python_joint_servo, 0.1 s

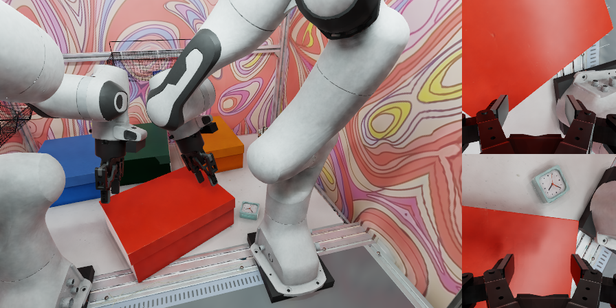R joints 27 -25 23 -163 8 118 53, 174 -121 171, -23 -28 -93, -81 -48 35, 59. L joints 3 -49 -50 -166 -35 103 44, 153 148 189, -29 18 -94, -93 17 32, 60. Camera -460 -37 644, 83 -21 -52, -25 -97 0
right.servo_j([0.465, -0.430, 0.395, -2.838, 0.146, 2.056, 0.926])
right.gripper.move(0.059)
left.servo_j([0.050, -0.857, -0.869, -2.902, -0.607, 1.790, 0.774])
left.gripper.move(0.060)

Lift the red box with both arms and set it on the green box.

right.servo_j([0.607, -0.557, 0.487, -2.891, 0.141, 1.985, 0.905])
left.servo_j([0.084, -0.775, -0.799, -2.897, -0.605, 1.903, 1.012])
left.gripper.move(0.059)
